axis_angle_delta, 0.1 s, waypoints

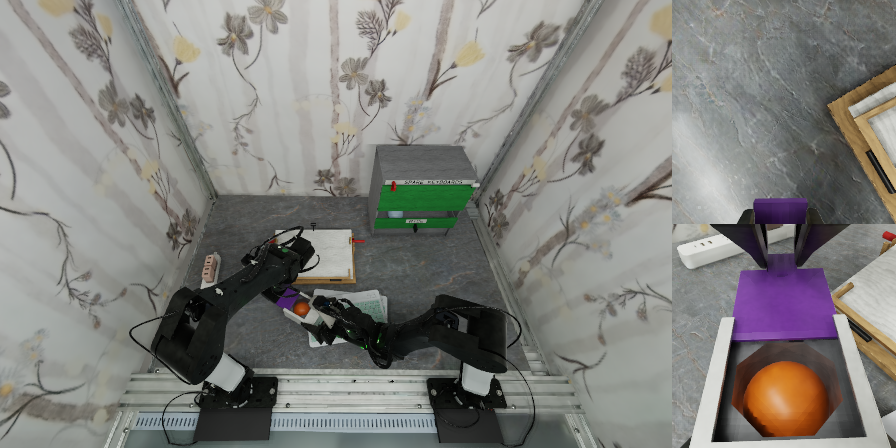R 191 117 84, 47 81 -36, 87 -50 0, 75. L 261 244 104, 22 39 -90, 87 -50 0, 23. Camera -107 61 878, 63 -1 -78, 0 -100 2

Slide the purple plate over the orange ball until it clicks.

right position: 0.0 0.0 0.0; rotation: 0.47 -0.15 0.87 0.3; gripper: 3.4
left position: -1.0 -1.7 0.0; rotation: -0.56 -0.03 0.83 1.6; gripper: 0.0
